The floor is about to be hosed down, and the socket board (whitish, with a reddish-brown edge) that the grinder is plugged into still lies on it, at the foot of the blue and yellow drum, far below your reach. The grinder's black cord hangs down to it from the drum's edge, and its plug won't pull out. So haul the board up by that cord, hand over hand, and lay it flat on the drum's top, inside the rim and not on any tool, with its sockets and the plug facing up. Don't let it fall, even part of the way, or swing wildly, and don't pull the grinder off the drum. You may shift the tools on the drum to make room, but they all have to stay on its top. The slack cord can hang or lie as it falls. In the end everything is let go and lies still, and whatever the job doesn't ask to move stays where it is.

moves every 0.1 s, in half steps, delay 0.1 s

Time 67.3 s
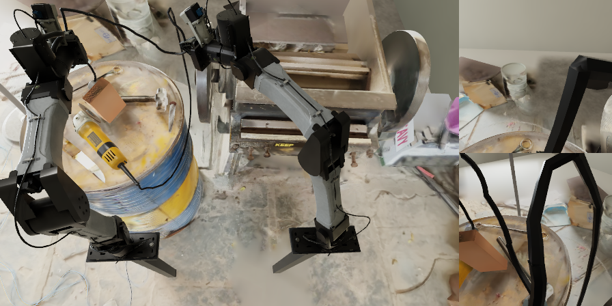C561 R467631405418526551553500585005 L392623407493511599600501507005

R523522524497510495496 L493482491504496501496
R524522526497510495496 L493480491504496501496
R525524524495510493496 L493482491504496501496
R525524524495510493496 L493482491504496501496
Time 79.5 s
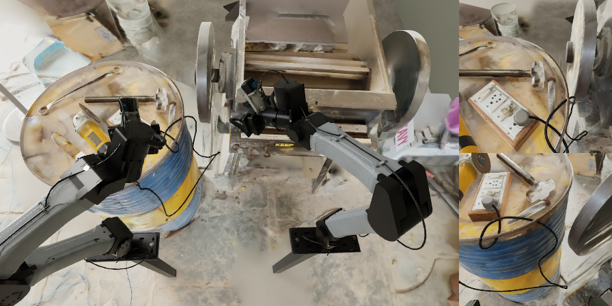C561 R506665373426547547555503583073 L439650353491540591600504508072

R489458492510494503500 L505462495503498494500
R489458492509494505500 L505468495
R489462492509494505500 L505468495503498496500
R491470493508494503500 L503468496500498498500
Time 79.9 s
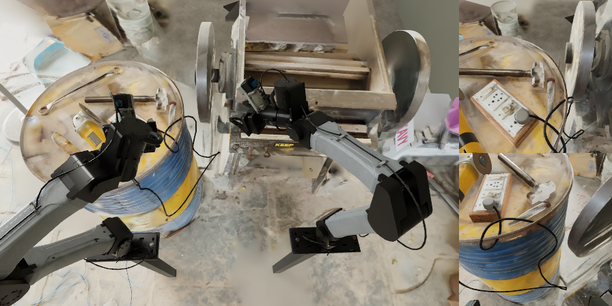C561 R506663373425547547554502584073 L438646351491541591600502509072

R495480495506496503500 L505468497
R496490497 L504474499
L506480501
L506484501
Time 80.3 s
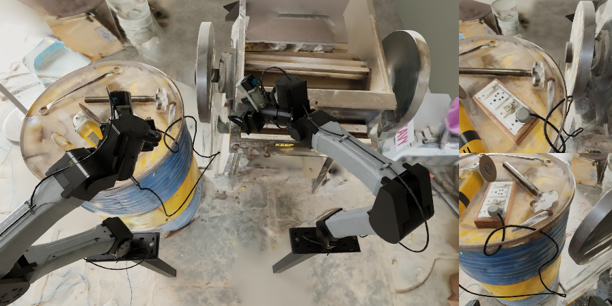C561 R505659372424544547553500585073 L438643350491542590600502509072

L506486501
L504486503
L504484503
L504488503
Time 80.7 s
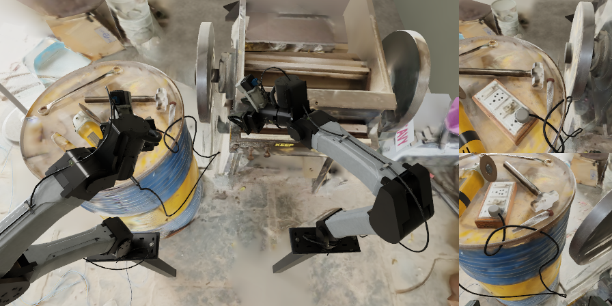C561 R505659372423544547552500585073 L438642350491542590600502509072

L502492500
hold
hold
hold
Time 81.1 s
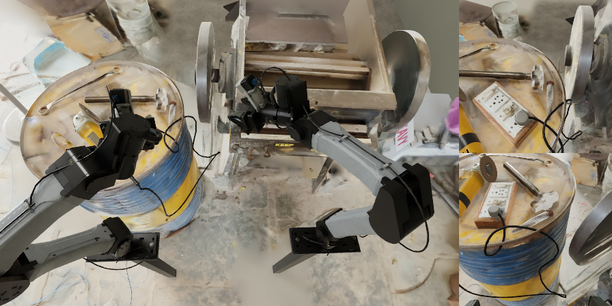C561 R505659372423544547552500585073 L439641350491541591600502510072

hold
hold
hold
hold
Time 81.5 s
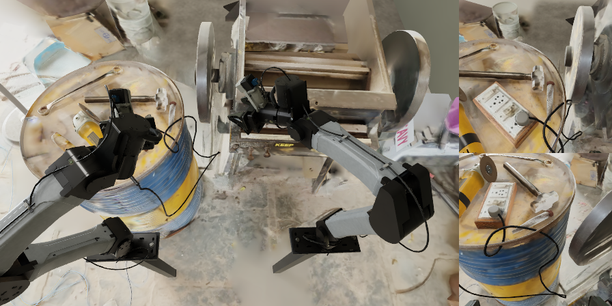C561 R505659372423544547552500585073 L439641350490541591600502510072

hold
hold
hold
hold
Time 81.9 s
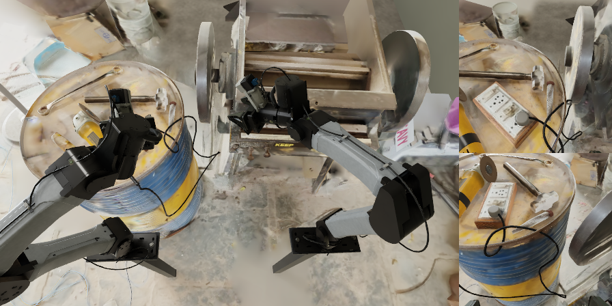C561 R505659372423544547552500585073 L439641350490541591600502510072

hold
hold
hold
hold
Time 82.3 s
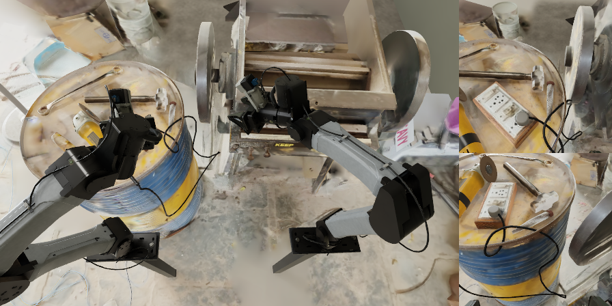C561 R505659372423544547552500585073 L439641350490541591600502510072

done
